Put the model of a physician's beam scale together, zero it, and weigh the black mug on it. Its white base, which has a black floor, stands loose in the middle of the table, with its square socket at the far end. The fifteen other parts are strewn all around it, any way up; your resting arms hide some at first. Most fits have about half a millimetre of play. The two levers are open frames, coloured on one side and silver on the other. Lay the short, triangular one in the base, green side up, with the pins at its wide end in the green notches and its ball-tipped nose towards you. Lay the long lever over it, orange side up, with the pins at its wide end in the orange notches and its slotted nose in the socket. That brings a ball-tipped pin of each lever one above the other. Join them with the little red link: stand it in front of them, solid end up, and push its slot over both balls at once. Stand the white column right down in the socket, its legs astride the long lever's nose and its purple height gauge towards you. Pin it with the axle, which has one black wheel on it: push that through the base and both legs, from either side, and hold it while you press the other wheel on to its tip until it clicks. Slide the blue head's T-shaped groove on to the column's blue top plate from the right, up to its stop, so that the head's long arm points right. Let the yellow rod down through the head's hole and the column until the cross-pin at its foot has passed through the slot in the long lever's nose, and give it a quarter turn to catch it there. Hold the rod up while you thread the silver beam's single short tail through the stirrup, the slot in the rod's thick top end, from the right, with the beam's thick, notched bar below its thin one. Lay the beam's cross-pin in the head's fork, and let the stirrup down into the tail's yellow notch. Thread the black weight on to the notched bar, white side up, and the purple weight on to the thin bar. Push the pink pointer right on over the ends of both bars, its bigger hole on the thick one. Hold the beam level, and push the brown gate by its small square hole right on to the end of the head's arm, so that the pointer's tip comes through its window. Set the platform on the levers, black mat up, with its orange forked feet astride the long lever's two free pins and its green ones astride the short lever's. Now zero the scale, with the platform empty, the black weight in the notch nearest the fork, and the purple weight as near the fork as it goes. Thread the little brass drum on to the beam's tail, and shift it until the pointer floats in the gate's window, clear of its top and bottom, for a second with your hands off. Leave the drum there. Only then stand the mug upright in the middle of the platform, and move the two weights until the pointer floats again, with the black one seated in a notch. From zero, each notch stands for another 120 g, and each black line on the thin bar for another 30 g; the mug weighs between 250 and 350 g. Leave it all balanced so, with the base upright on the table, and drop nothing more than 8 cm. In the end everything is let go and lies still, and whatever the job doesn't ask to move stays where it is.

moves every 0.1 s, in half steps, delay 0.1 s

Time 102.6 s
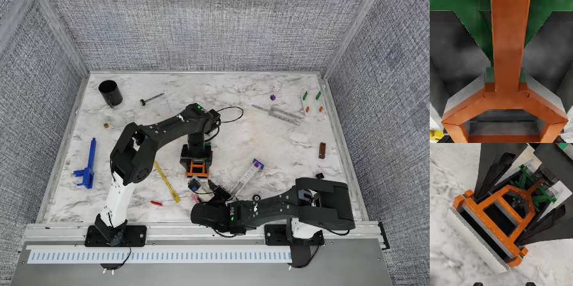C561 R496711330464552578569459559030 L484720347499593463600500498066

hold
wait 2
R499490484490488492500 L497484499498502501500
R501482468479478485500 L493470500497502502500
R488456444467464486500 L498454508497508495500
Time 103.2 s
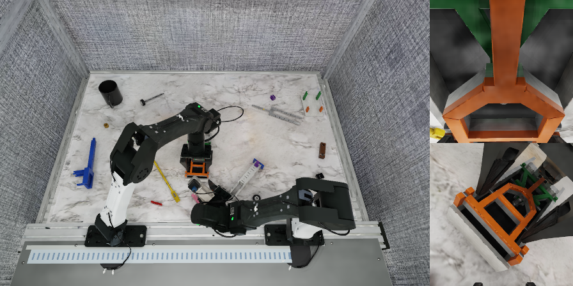C561 R497712329464554576568459561030 L484719348499593463600500498066

R473432425460452493500 L503448512497514488500
R469440415455446493500 L490452499494532473500
R477462410455442489500 L473458484492546458500
R485486422461450487500 L447464470494560449500
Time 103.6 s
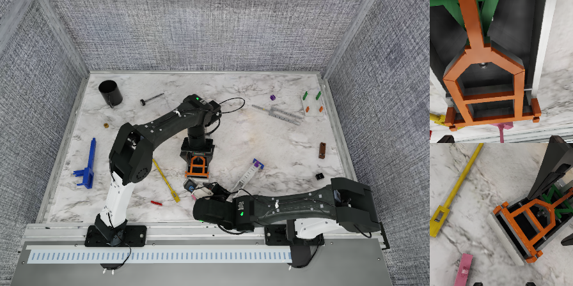C561 R492700321449565557554473580030 L485711350504593463599491488066

R489492435468458487500 L438468466498568442500
R493494457478472492500 L427476478510572439490
R494490473486482497500 L420484490518576436490
R497490485493488500500 L414494492526578438486
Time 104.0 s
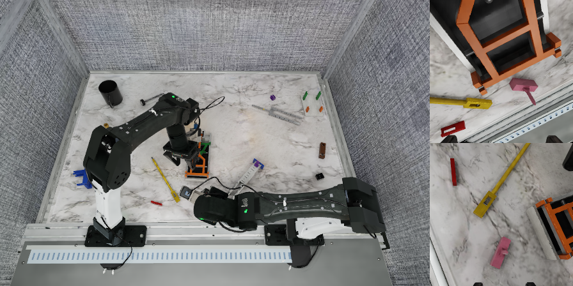C561 R490699312445575537537482591030 L474706345516590459586467461059

R497488492496492500500 L414500489532580439491
R497484495497494502500 L419506478536582441487
R496482498 L424510475541582442491
R494482499 L430516469545582445487
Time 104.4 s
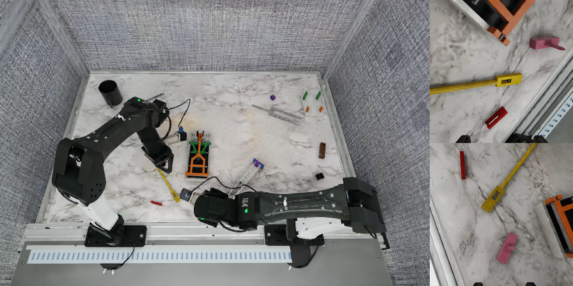C561 R490700311445576533534484593030 L459705343526589463556455431042

R496488500 L434522464548582445491
R499498498 L442528459550582449493
R500502500 L448532457554580451500
L458536453556578457500
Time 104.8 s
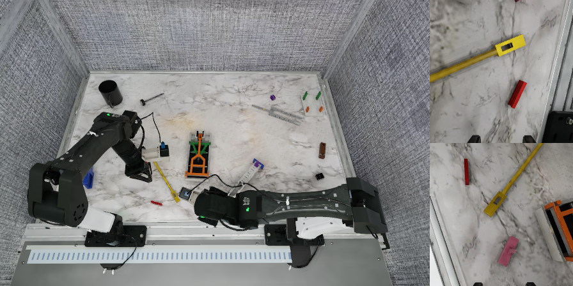C561 R490698311443576532533485593030 L448706336535589471518464409029

L463538450558574460500
L475536457550562467500
L482534464542550473500
L495524484527536480500
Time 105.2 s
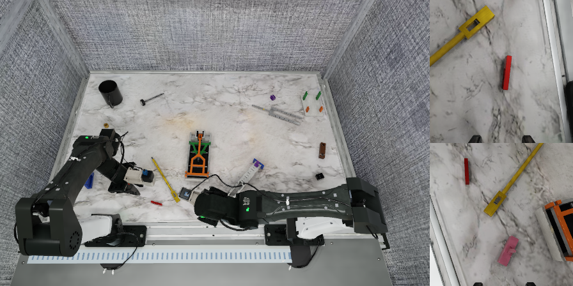C561 R490698311443576532533485593030 L442710327542589482484488402029

L504516495515522486500
L508510502507512488500
L508510502503506491500
L509510499500502493500
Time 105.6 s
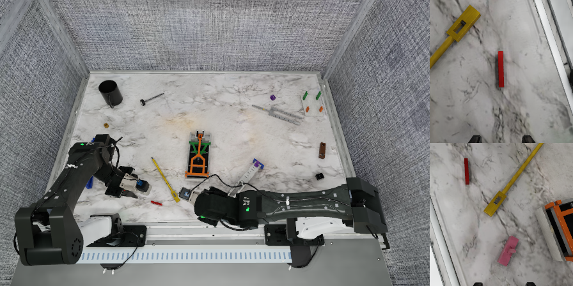C561 R490698311443576532533485593030 L442710326544589485472498404029

L508510497497500492500
L506508498497500495500
L504504500
hold
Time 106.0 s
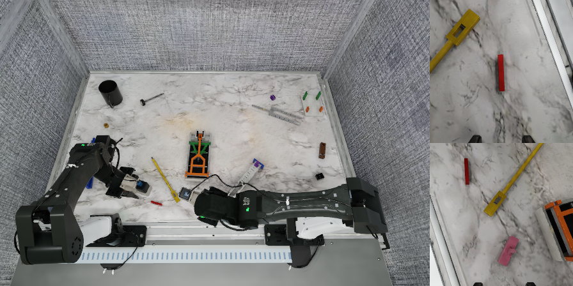C561 R490698311443576532533485593030 L442711326546588485471499404029

hold
hold
hold
L512524500500494500500
L523546499502492499500
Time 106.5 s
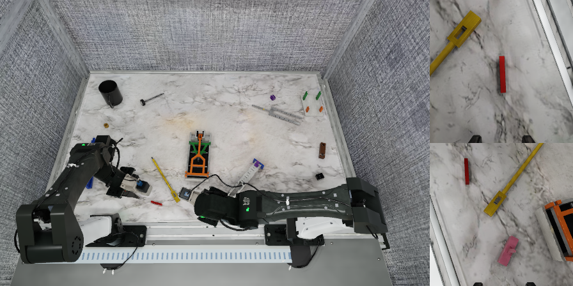C561 R490698311443576532533485593030 L443712326547587485471499404029

L522544500503492501500
L523534506507492500500
L522528512507492500500
L517520508506494498500
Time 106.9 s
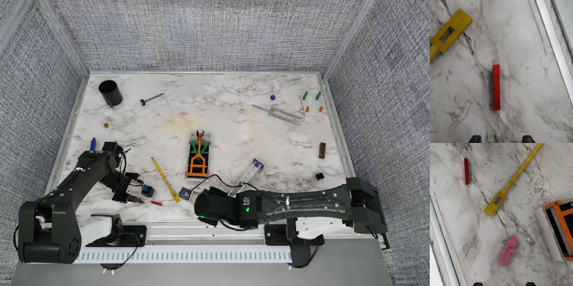C561 R490698311443576532533485593030 L446719323547587484473497404029

L513518506
L513514506503496501500
L511510502
L508504505
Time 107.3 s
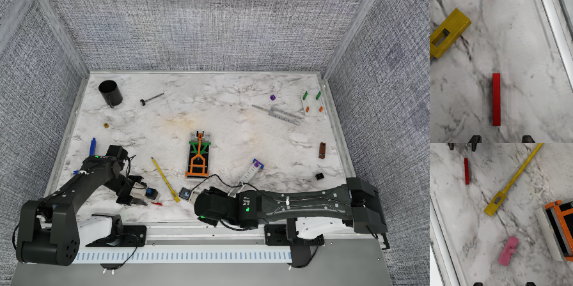C561 R490698311443576532533485593030 L447722323547587485474498404029

L504500507
L503500505
L502500503
hold
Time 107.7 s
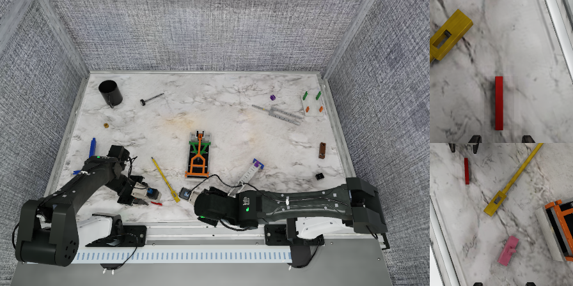C561 R490698311443576532533485593030 L448723323547587486475498403029

L507506503
L509510503502500499500
L510514505503498498500
L508514502502498499500
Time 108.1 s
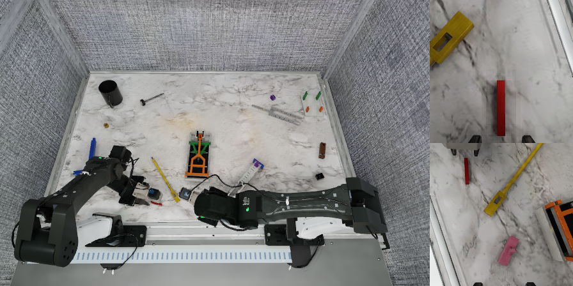C561 R490698311443576532533485593030 L449724323547587486475499403029

L509514499
L509512496500500500500
L507510500
L504506502
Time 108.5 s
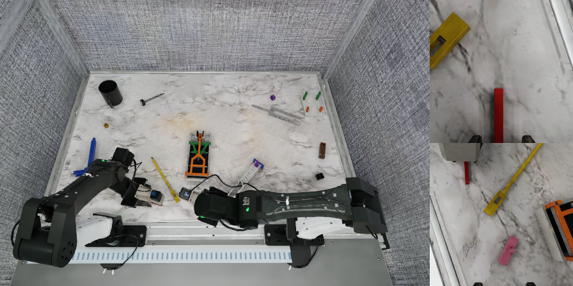C561 R490698311443576532533485593030 L450726322547587486475499403029

L502502503
hold
hold
hold
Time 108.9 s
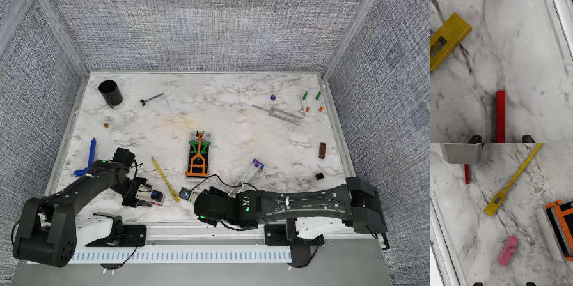C561 R490698311443576532533485593030 L450726323547587487475499403029

L501502502
L501506502
L500506500
L500506500
L501506502
L501506502
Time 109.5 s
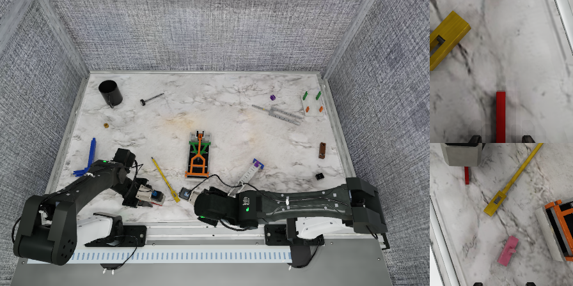C561 R490698311443576532533485593030 L451727323547587487475499403029

L501508502
L501506502
L500500500
L500500500
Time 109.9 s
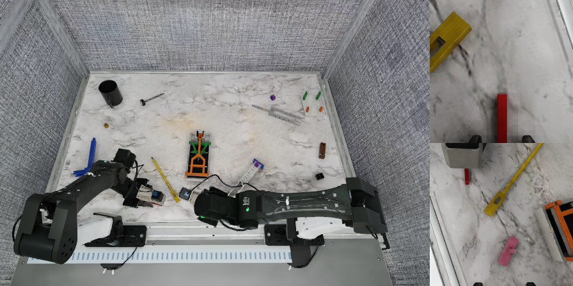C561 R490698311443576532533485593030 L451728323548587487475499403029

hold
hold
hold
L498500501500500500471
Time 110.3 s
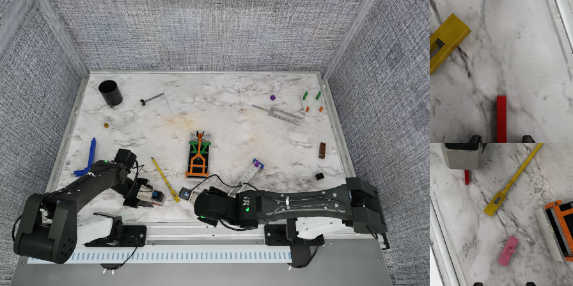C561 R490698311443576532533485593030 L451728322548587486475499403029

L498500501500500500471
L497500502500500500490
hold
hold
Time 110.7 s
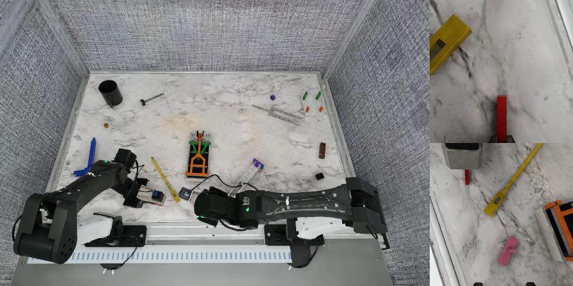C561 R490698311443576532533485593030 L451728323548587486475499403005

hold
hold
hold
hold
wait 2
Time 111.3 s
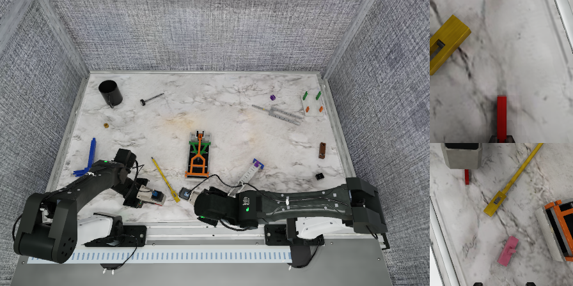C561 R490698311443576532533485593030 L451728322549586486475499403005

hold
R504492509490514514500 L507472503500496496496
R506482520477528527500 L515442509498492489496
R514472536465542542500 L542416539499480472496
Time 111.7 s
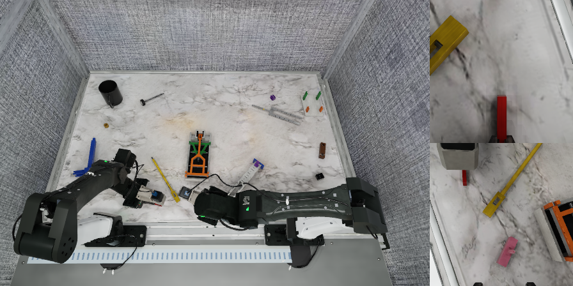C561 R490697312443575533536487592030 L451727322549586485475498403005

R521466544458548549500 L569402563499470458496
R524464544454552554500 L590398577495462444496
R520464542452552555500 L602394589494460435496
R521468539450550556506 L611388598496460431496
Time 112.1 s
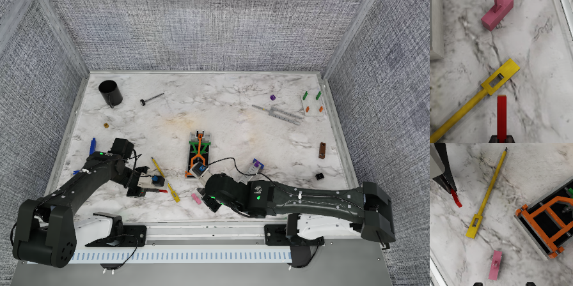C561 R494691323436567539560512579030 L458714331563577494488501401005

R521470539450550556506 L616380602499462429496
R519468540449550557500 L610384596502466430496
R518468539450550559500 L604386590504468433496
R518468539451550558500 L589408576505472437496
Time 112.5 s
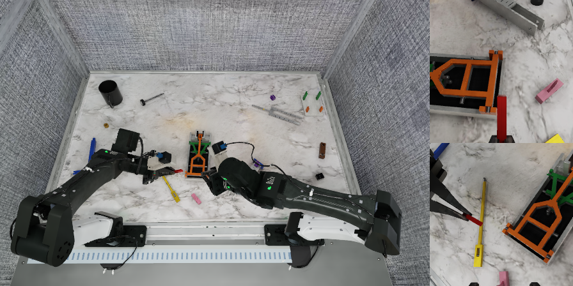C561 R499685333432557545573544553035 L471702344582557507508499400005

R519466540455548555500 L579430563504476443496
R516472532461540547500 L569456551498480453496
R513474527468532539500 L562470541497484459496
R502478511479518530500 L544466531504490469496
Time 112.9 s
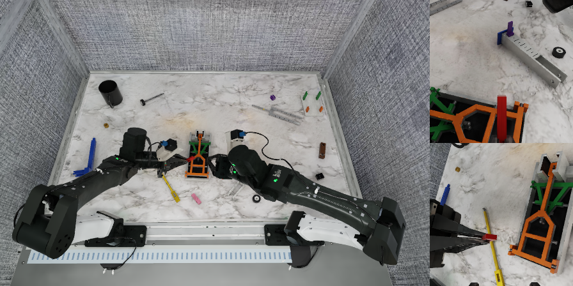C561 R504682342433551554570568522035 L481700351591539515520490403005

R496480500488508522500 L527460523511492476496
R493480493494502516500 L517454520515494483496
R493482493498498511500 L513460513516496487496
R495484492499498510500 L512470507513498491496
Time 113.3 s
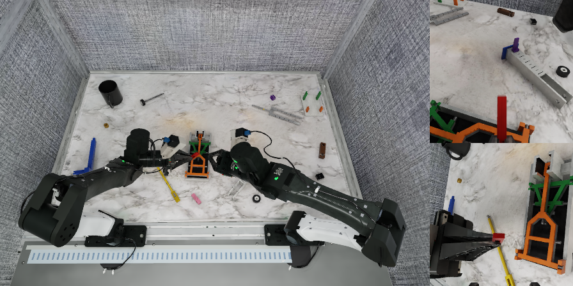C561 R505682343433550555566574513035 L484699354593532518523486404005

R495484492499496510500 L509474503513500491496
R496486493500498507500 L507476503512500492496
R497494495 L505480504511500495496
L505482504509500496496
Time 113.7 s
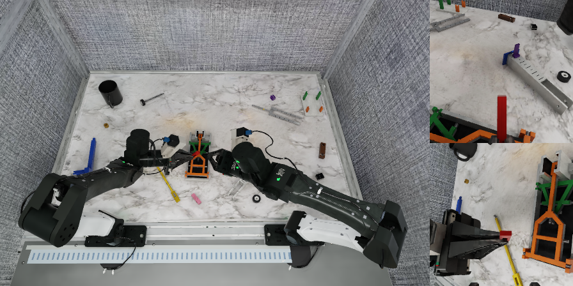C561 R504680343431547555563576513035 L484697354594530519523488404005

L502488503506500498496
L499494503
hold
hold
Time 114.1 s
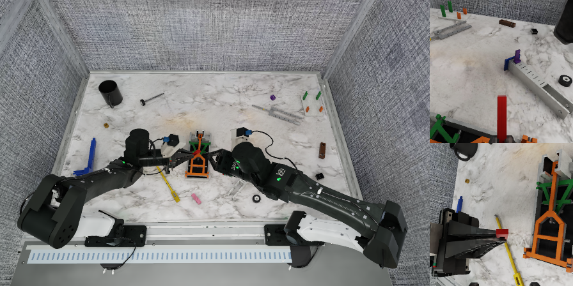C561 R504680343431547555563577513035 L485695355594528520523491403005

hold
R479512516501498502500
R460520530
R461520528
R465520527
R468508528
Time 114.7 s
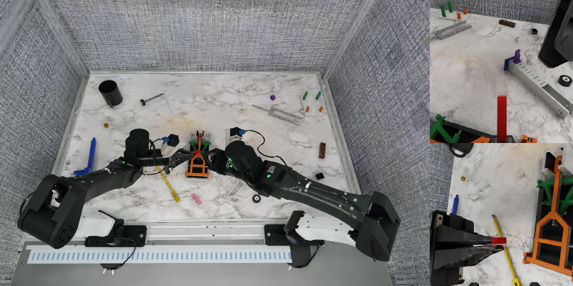C561 R500684345431549553564576512035 L485695354594528520523490403005

R473504525507500503500
R478508521504498500500
R481506519
R486502516 L501496502
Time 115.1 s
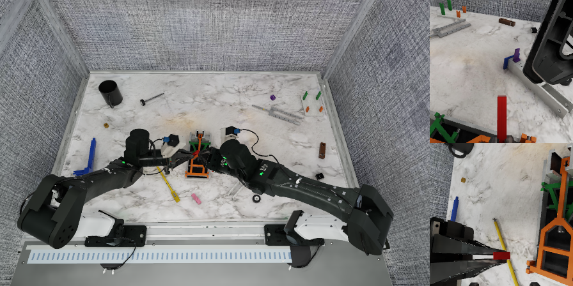C561 R496686348431548553563577513035 L485696354594529519523490403005

R490500511 L501496502
R494496509
R495496508
R497498507
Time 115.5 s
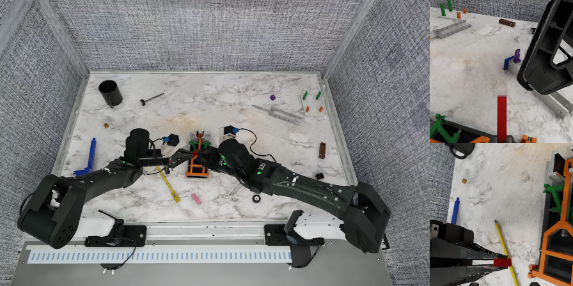C561 R495687349430548553562577513035 L485695354594528519523490403005

R497500507
R490502511
R487502513
R484504513
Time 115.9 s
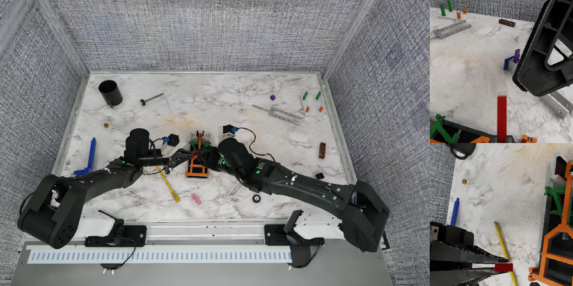C561 R495687350430548554563576514035 L485695354594528519523490403005

R488506510
R489508509
R489510509
R491508508
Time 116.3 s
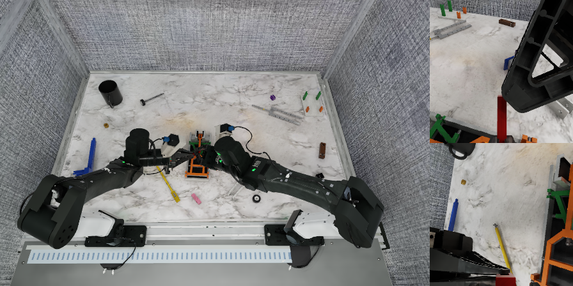C561 R493689351430548553563576514035 L485695355594528519523490403005

R494504506
R498500504
hold
hold
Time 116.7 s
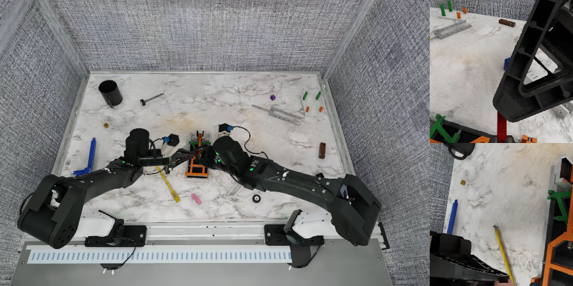C561 R492689352430548554563576514035 L485695355594528519523490403005

hold
hold
R500502500499502498465
R500502500499502498465
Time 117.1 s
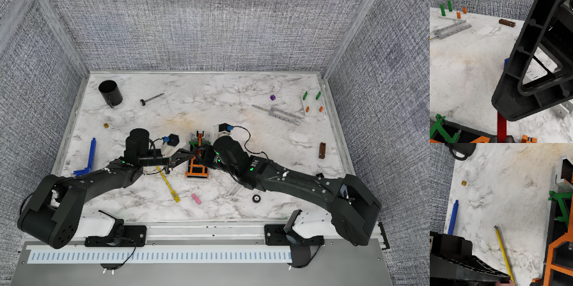C561 R492689352430547554563576515025 L485695355594528519523490403005

R500502500499500498486
R499500498499500498489
R499500498499500498489
R499502498499500498489
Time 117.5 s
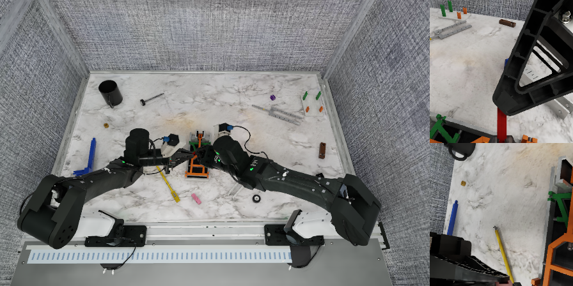C561 R492689352430548554563576514012 L485695355594528520523490403005

hold
hold
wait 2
L500502500500500500524
L500502500500500500524
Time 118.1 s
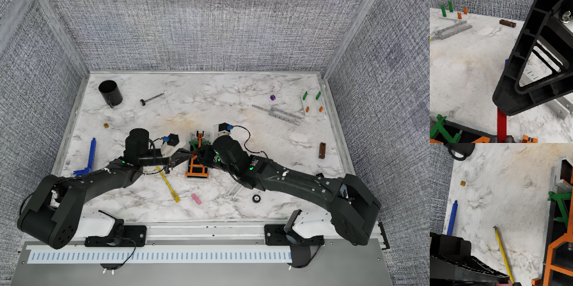C561 R492689352431548554563576514013 L485695355594528520523491403008

L500502500500500500517
hold
hold
hold
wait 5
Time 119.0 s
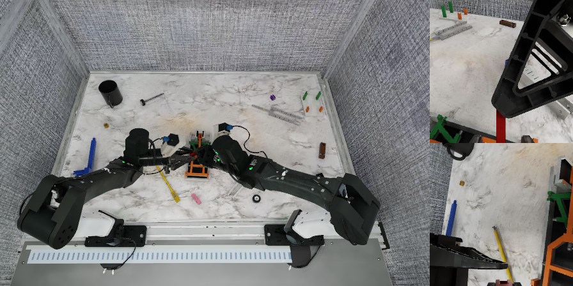C561 R492689353431548554564576514013 L485695355594528520523491403028

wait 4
L471502481494506502500
L440504462489510505500
R516516506504512476490 L413494461484506505500
R529530512506522451490 L401488461483502506500
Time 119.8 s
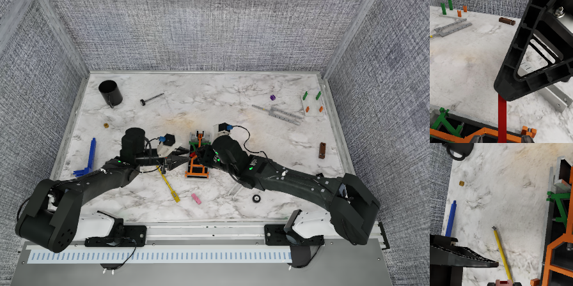C561 R492690353432549554565575514013 L480695354594529520523491403028

R523536514511526429490 L430508473460508512500
R517542515511528414490 L460524486442512516500
R519552514511528407490 L488546493420518523500
R525554513512528404490 L495560492408518526500
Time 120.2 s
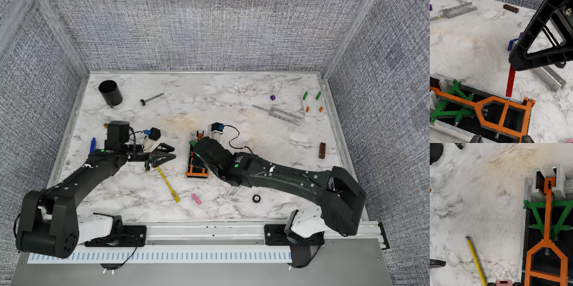C561 R490691354453562563584554509013 L469695356591538515524479405028

R520554513512524416490 L499564491401516531500
R512552511513522428490 L498562489400516533500
R520556509509516447490 L501558490400514533500
R527558504507512462490 L502556492400516533500
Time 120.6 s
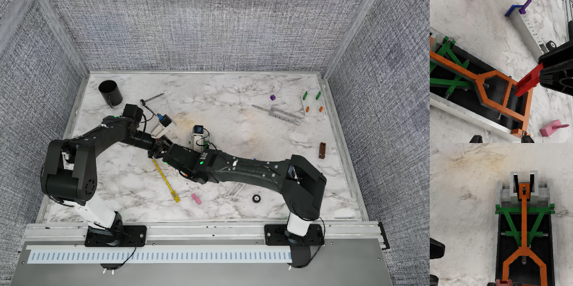C561 R486698355483570569598519504013 L470707363585552489524444421028

R532542501504510476490 L502548489414514529500
R524526501504508483490 L501540487425512524500
R521524499501506487490 L496514472447508518500
R518524498501504487490 L494496466463504512500
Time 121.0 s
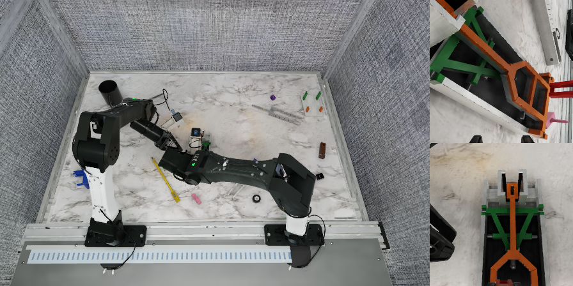C561 R487701356491570571599511501013 L472719369577554466528424442028

R515526497500504488490 L494484461474502507500
R515526497500504488490 L495482467479502504500
R514524496498502489490 L496484472482502505500
R509516496499500491490 L497484473483502504500
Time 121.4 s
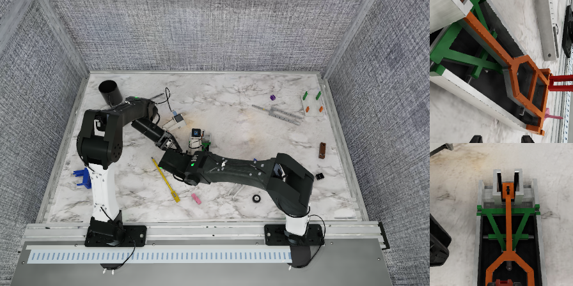C561 R488702356494570571600509500013 L471720367575554462530420447028

R506506498 L498486478485502503500
L499488484489500502500
L498490489494500502500
L500494496
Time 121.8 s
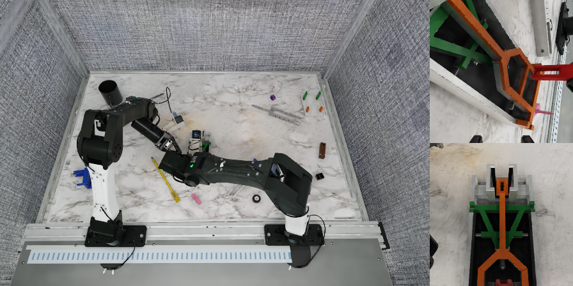C561 R489704355496570571600506499013 L471719364574552458530418452028

L501496497
hold
hold
hold
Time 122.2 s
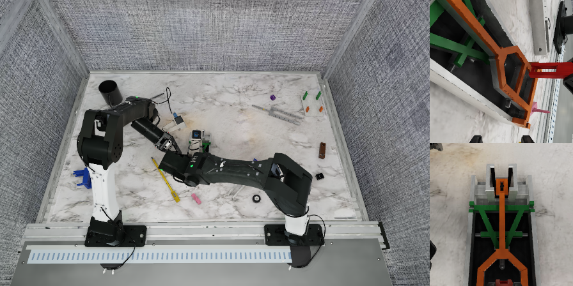C561 R489704355496570571600506499013 L471719363574552457530417453028

hold
R497506499
R497510499
R496514498
R496516498
R494510499
R493504500
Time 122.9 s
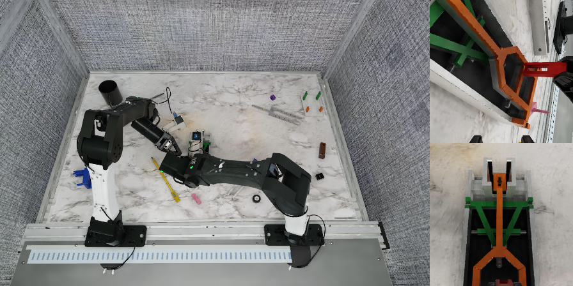C561 R490706355497571571600504500013 L471718363574552457531417453028

R491506501
R489512502
R492514503
R492516503
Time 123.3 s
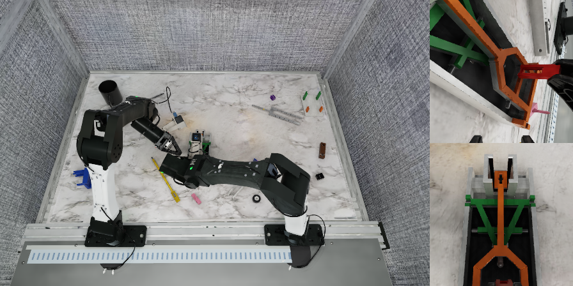C561 R490708355497571571600504500013 L471718364574552458531418452028

R494514502
R492512503
R492512503
R491514501
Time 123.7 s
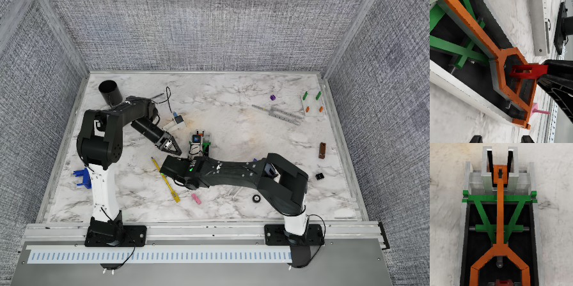C561 R490710355497571571600504500013 L471718364574552458531418452028

R493512500
R494514502
R496514500
R496514500
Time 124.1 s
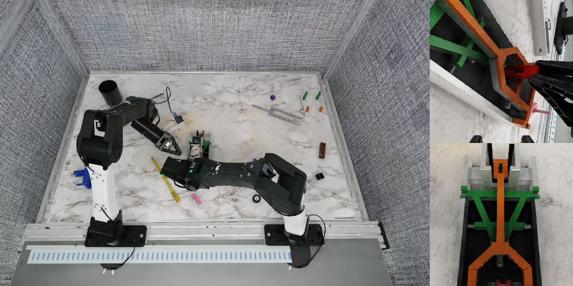C561 R490713355497571571600504500013 L471718364574552458531418452028

R494510502
R492504503
R491500504
R493498504
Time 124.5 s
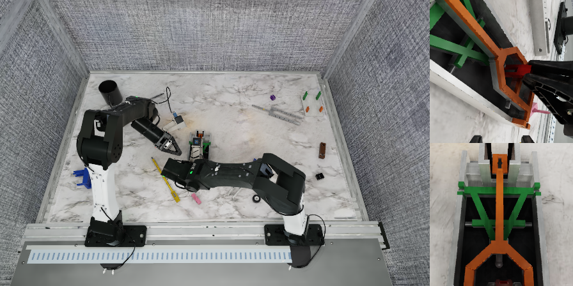C561 R490714354497571571600504500013 L471718364574552458531418452028

R493500504
R493500504
R496500505
R497500507
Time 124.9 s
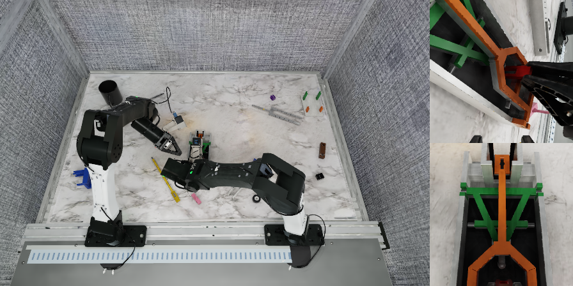C561 R489714355496570571600505500013 L471718364574552458531418452028

R499500506
R499500506
R499502503
R500502504
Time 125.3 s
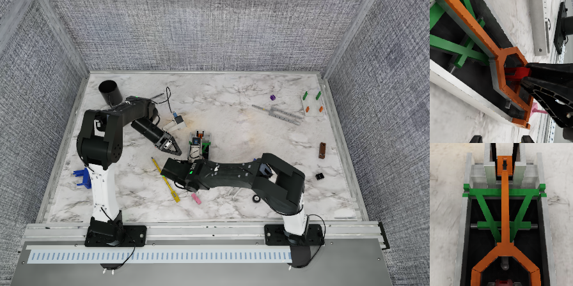C561 R489714355496570571600506500013 L471718364574552458531418452028

R500502504
R500502504
R502502506
R502502506
